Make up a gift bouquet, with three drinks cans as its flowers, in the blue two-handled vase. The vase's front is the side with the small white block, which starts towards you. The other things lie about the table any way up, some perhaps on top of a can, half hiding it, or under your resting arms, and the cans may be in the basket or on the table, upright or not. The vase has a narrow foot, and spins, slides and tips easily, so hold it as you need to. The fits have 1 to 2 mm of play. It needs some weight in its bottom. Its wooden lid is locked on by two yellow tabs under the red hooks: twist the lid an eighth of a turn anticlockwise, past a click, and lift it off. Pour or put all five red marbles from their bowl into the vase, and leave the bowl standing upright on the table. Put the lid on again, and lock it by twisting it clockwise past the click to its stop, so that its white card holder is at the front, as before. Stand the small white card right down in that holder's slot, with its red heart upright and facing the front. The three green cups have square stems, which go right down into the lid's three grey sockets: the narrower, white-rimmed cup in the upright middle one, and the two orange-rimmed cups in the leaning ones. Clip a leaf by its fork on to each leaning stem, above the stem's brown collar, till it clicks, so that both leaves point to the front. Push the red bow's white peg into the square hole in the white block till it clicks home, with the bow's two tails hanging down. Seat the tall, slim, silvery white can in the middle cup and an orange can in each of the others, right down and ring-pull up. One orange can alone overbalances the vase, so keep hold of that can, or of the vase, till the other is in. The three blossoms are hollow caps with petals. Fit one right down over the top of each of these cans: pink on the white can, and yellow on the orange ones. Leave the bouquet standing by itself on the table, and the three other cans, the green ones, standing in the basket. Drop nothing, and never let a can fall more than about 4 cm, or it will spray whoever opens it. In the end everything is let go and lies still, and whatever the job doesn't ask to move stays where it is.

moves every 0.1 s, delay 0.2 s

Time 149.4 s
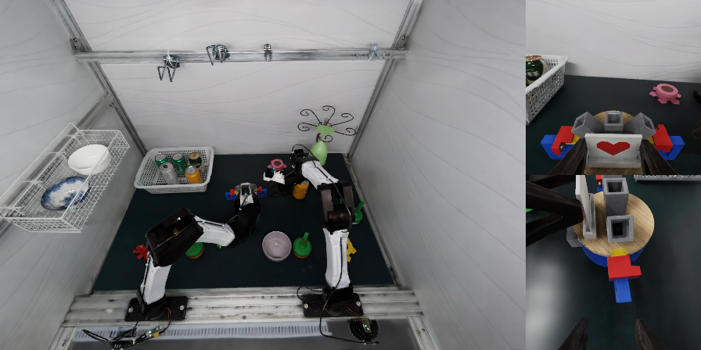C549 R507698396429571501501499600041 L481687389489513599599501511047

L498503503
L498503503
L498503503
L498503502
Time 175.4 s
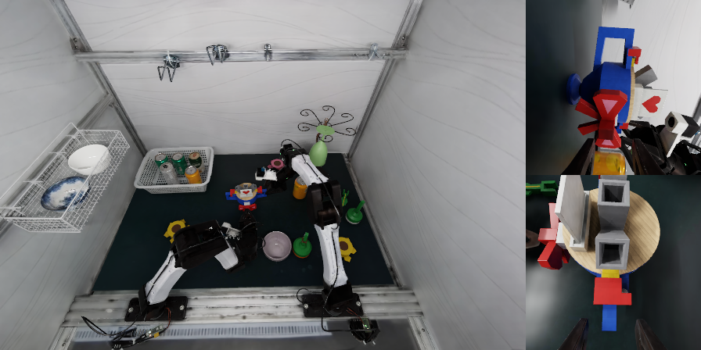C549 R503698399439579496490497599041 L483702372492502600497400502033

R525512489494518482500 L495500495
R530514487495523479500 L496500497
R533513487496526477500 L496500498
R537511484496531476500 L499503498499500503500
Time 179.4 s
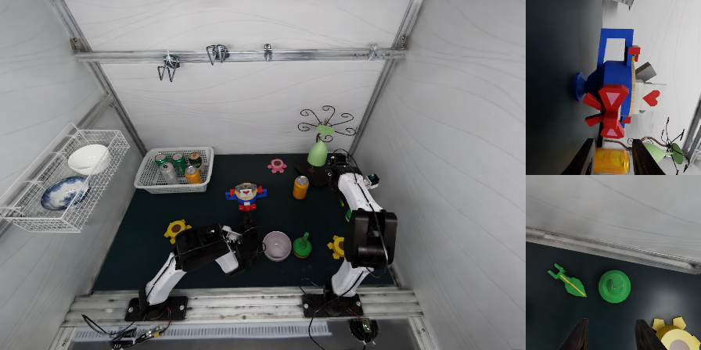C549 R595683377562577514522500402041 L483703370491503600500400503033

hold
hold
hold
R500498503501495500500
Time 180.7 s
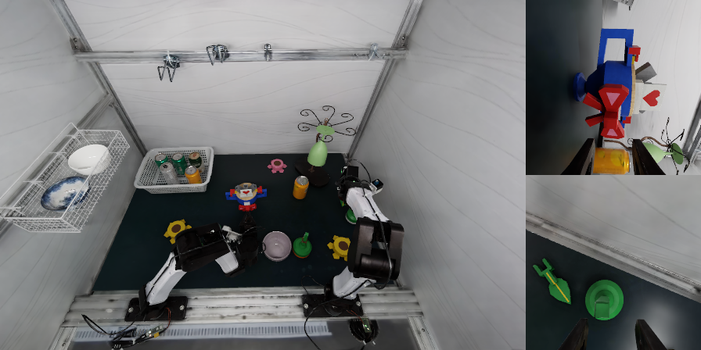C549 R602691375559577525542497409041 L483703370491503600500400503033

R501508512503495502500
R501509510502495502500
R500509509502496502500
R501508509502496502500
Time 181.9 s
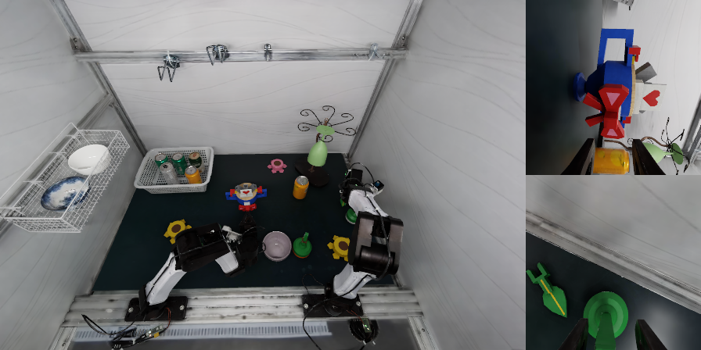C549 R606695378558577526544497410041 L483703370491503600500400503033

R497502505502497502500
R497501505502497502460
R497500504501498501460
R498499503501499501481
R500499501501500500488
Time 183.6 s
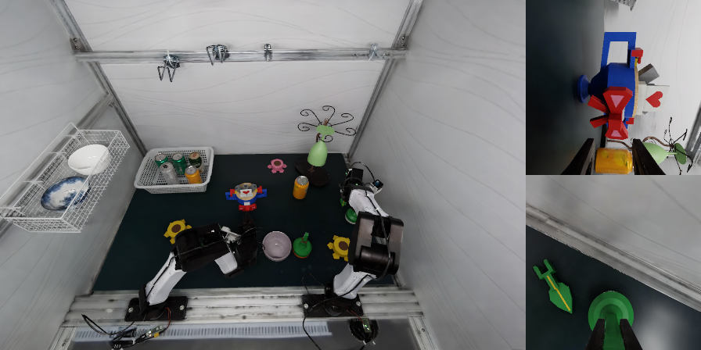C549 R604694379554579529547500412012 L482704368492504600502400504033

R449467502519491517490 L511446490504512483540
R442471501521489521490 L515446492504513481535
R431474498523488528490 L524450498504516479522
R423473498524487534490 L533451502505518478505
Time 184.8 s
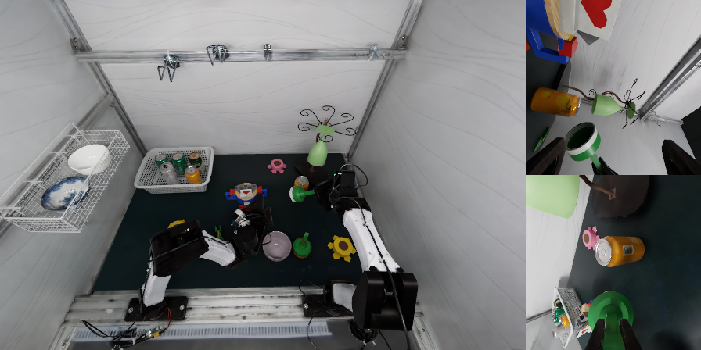C549 R545673382466566567534575443012 L502678371527492596470405500088

R451475517505485518490 L504489508503501500500
R465477513505489513490 L503491505
R478479508505493508490 L503490504
R486481506505495506490 L503491504
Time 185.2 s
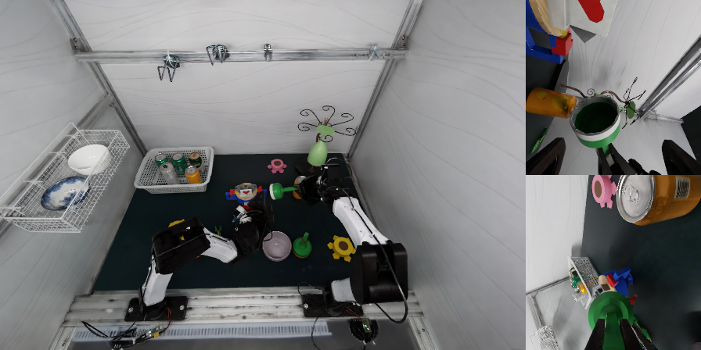C549 R530673387444560558528579446012 L503677373527491596470405500088

R490482505505497505490 L503491504
R492483504505497504490 L502492504
R493484504505498503490 L501495502
R493484504505498503490 L500497501
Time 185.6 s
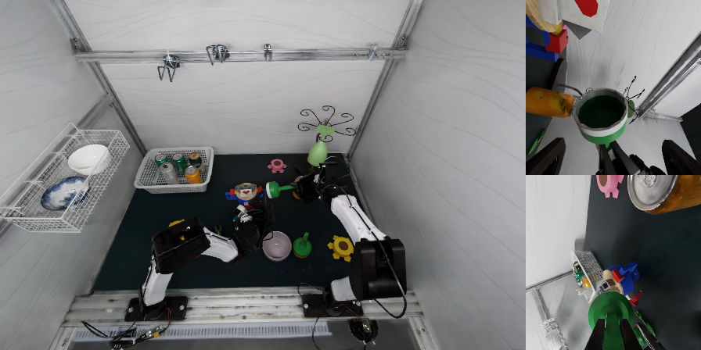C549 R528672387442558557527580446012 L504675374528490596470405498088

R494486504505498503490
R495489503503498502490
R498494501
R499497500
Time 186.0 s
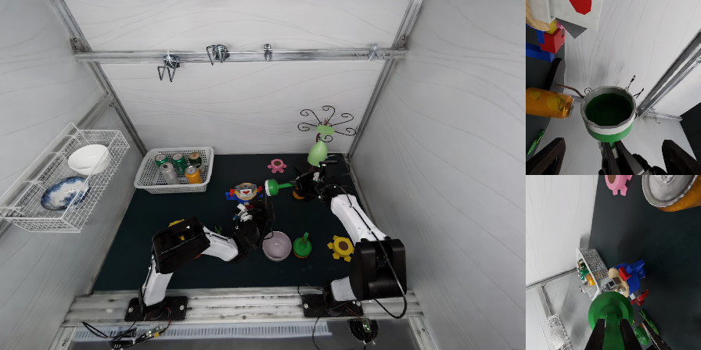C549 R527669388439554558526582450012 L504675374528489595471404498088

hold
R500503499
R500503499
R500502499
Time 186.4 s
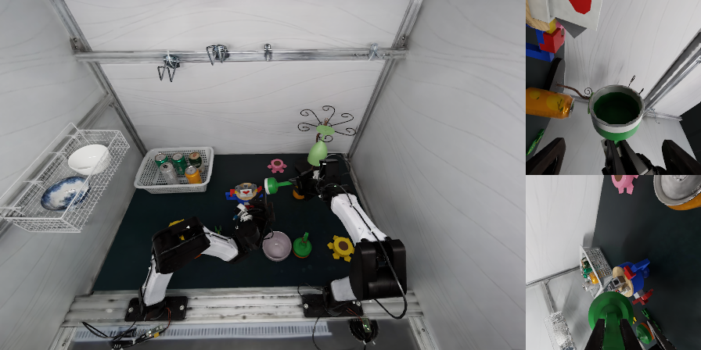C549 R526667389438553558526583451012 L504675374528489595470405498088

R501502499
R501502499
R501502499
R501502499
R501502499
R501502499
R501502499
R501502499
R501502500
hold
L501499503499500498500
L501499507
L504499515
L507503521498502501500
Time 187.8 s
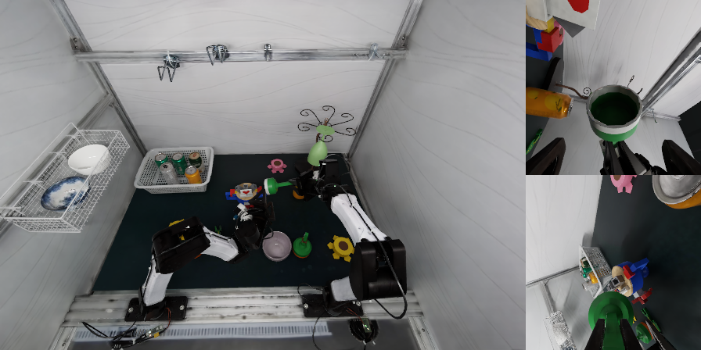C549 R526668388438554558526583450012 L504674375527488596468405497088

L509506523497502502500
L509507520497503503500
L509507516497503503500
L508508510497503503500
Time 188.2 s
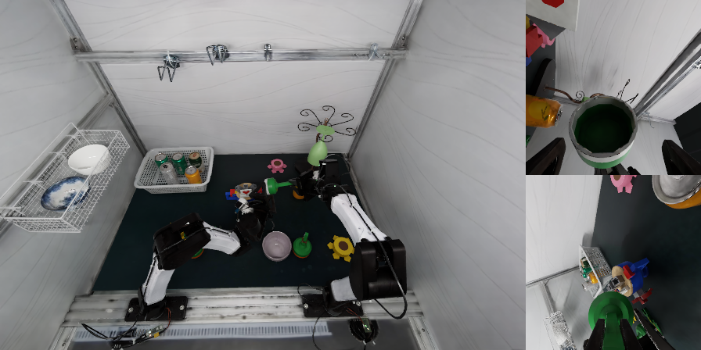C549 R526668388438554558526583450012 L505671383526487596466406496088

L507508508497502503500
L506507507498501502500
L506506508
L504506508
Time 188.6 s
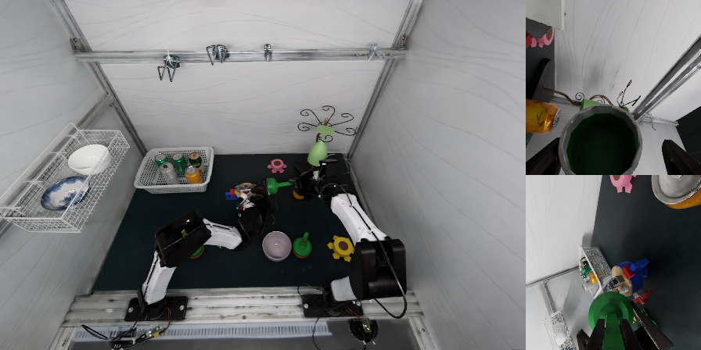C549 R526668388438554557526583450012 L506671386527487595467406497088

L503506507
L503506506
L504506506
L504507504
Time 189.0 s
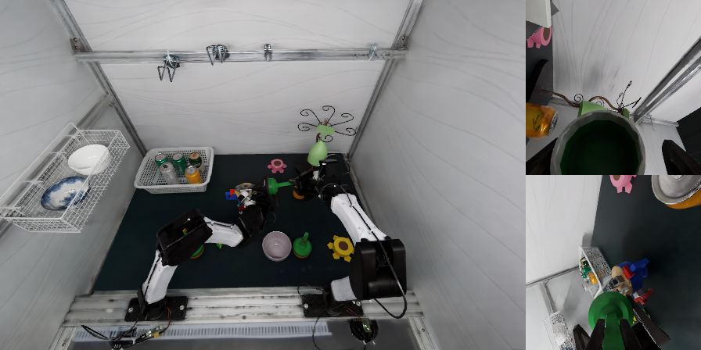C549 R526668388438554557526583450012 L506671388527487595467406497088

L503507502
L503507501
L503507500499500503500
L503507500499500503500
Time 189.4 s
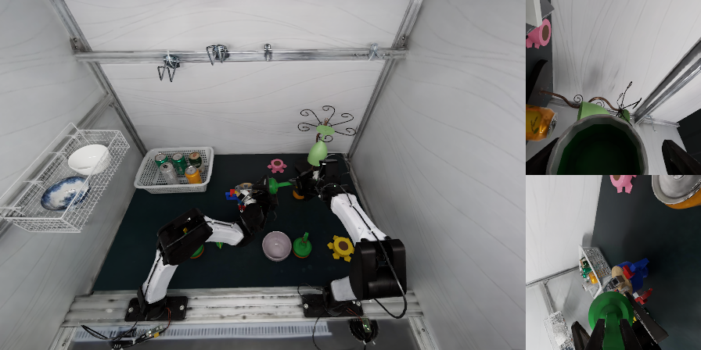C549 R526668388438554557526583450012 L507671389527487595467406497088

L502507500499500503500
L501506500499500503460
L501503500499500502460
L501501500500500501460
L500499499500500501460
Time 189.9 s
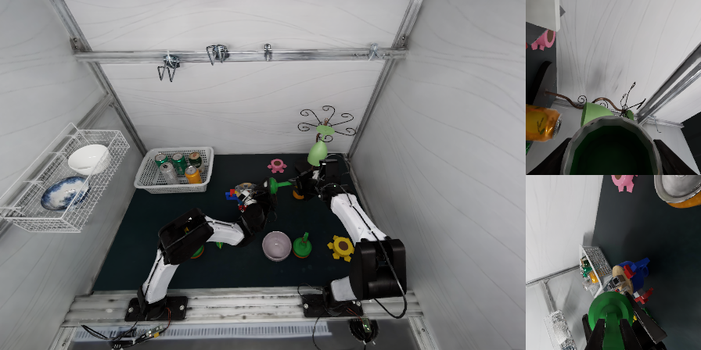C549 R526667388438553557526583451012 L507673389527489596469405498066

L500499499500500501460
L500499499500500501460
hold
hold
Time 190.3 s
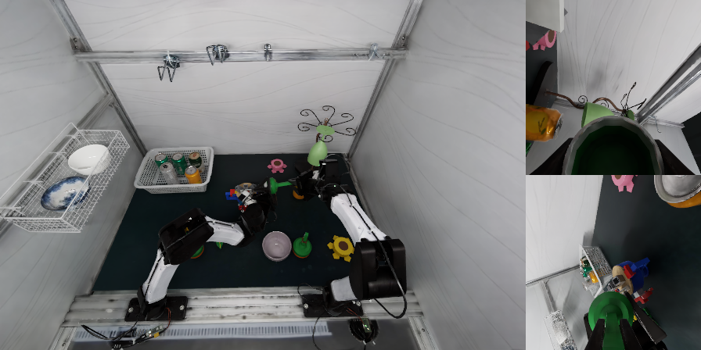C549 R526668388438553557526583451012 L507673389527489596469405498066

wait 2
R500501499500501500519
R500501499500501500519
R500501499500501500515
L500496499
R499500498 L499494499501500497490
R499499499 L499494500501500496490
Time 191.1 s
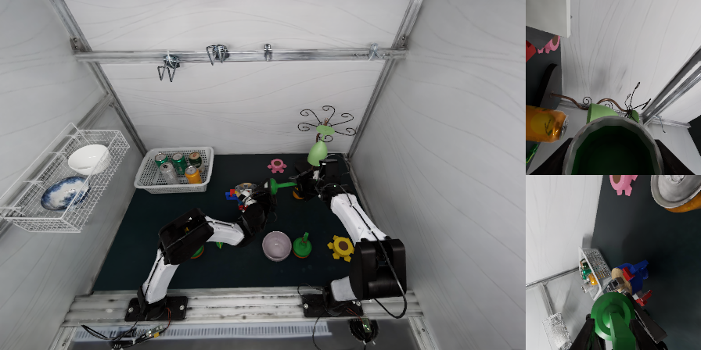C549 R527668389439554558526583450029 L507674389528491596473404499066

R503495496501499500500 L499494500501500496490
R507493492 L499494500501500497490
R511490487 L499494500501500497490
R512488483501498499500 L498493500501500497490
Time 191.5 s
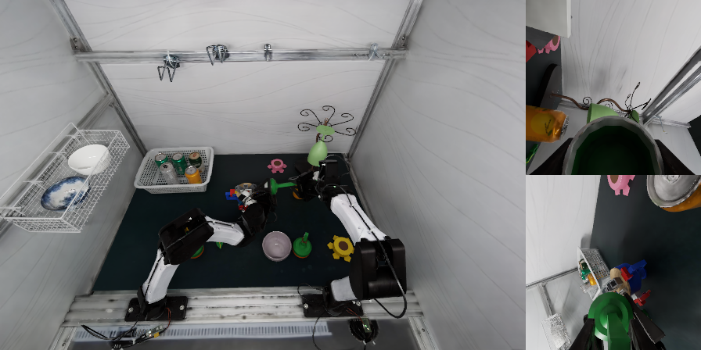C549 R527669388440555558526582450029 L507674389528491596472404499066

R513486481 L493490503502498500490
R514486480500497499500 L488488505502497502490
R512490484503495494500 L479481509503494505490
R510493489506494489500 L470475513504492508490
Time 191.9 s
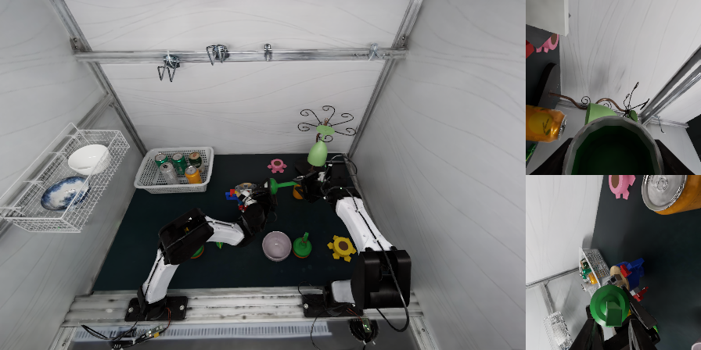C549 R532665384441555559527582450029 L507673389527490596472404499066

R497505495510487482500 L461471517504489511490
R490515501514482475500 L458472519503488513490
R481517505519476469500 L456474518502487515490
R475520509522472465500 L455476517502487517490
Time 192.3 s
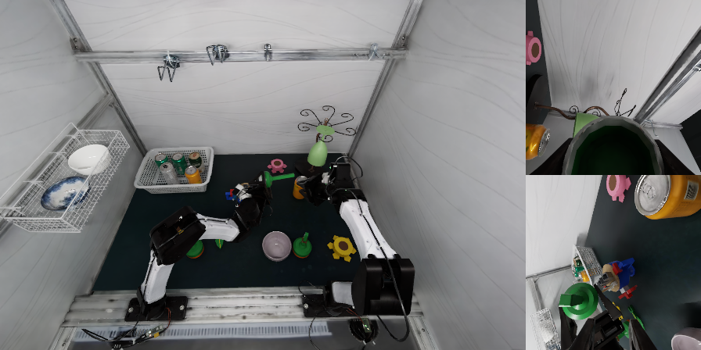C549 R533666381443558558542581459029 L498663394521486597475403491066

R475525510523470461500 L453477515501487519490
R476526510526468459500 L452476514501486520490
R478526509526467458500 L449474512500486522490
R479527508526466457500 L447472510499485524490
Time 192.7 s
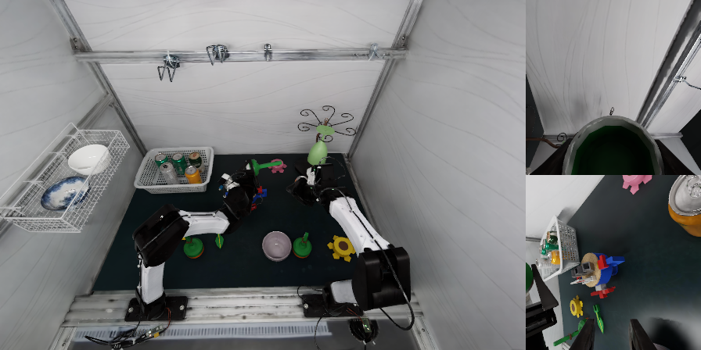C549 R522674381447567552575566492029 L484652399510483598488402484066

R480528505525466458500 L444470508499485527490
R480529503523466460500 L443469506498486530490
R483525502520470466500 L446469502497488536490
R485521503517474471500 L451470500496491541490
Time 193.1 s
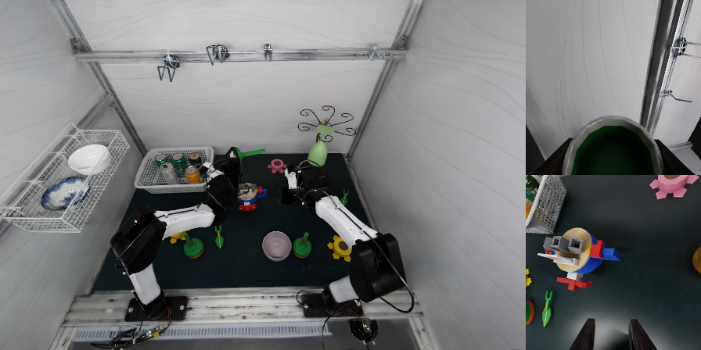C549 R513682379455574550589530535029 L467638402498480598509402480066

R489516503512482479500 L471475496495499546490
R491512502508487485500 L488482495493506550490
R495508503505493491500 L518498495491515553490
R498505504503496495500 L538508496490521553490
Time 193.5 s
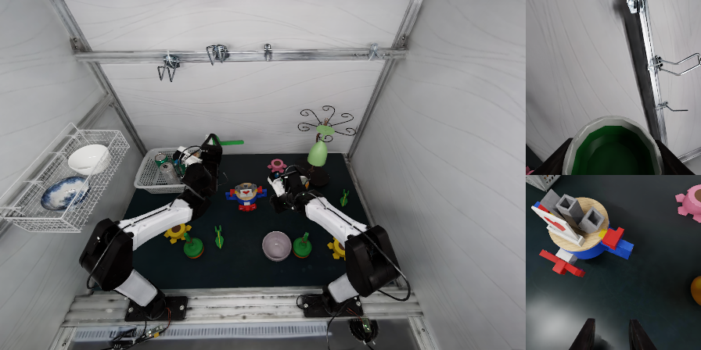C549 R508688378461577550582504557029 L451623400498478598542411481066

R500504504502498498500 L559521497490526551490
R499504503 L569531496490528549490
R499504503 L569542496491526548490
R499504503 L568553498491524549490
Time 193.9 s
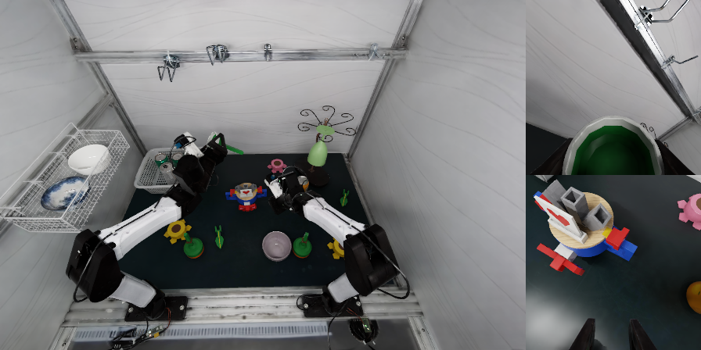C549 R508688378462577551580500559029 L462623398524490597573436475066

R499503503 L552559503493517550490
R500503502 L536557506495511550490
L518547508499505543490
L508538509502502536490
